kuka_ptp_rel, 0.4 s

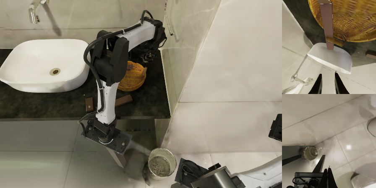R joints -42 59 78 -86 -19 -38, 173 -310 266, 50 0 -87, 0 -100 0, 0. L joints -9 111 97 -84 -46 46, 354 300 178, 2 73 -68, -85 -35 -40, 19. Camera -146 -15 705, 51 24 -83, 41 -91 0

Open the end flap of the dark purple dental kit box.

L: PTP_REL {A1 14.28, A2 -11.43, A3 -12.71, A4 20.85, A5 21.15, A6 21.41}
L: GRIP(50.5)
